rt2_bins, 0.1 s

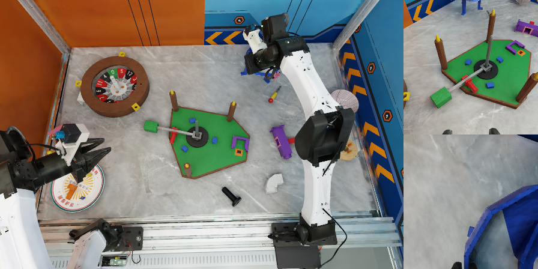R 569 -166 132, 46 25 -85, 41 -91 -4, 4. L 226 260 272, 55 -71 -45, -79 -61 1, 27. Camera 33 21 837, 36 -1 -93, -3 -100 0

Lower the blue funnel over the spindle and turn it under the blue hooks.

0 117 137 140 128 129 134 255 128 128 128 128 128 128 183
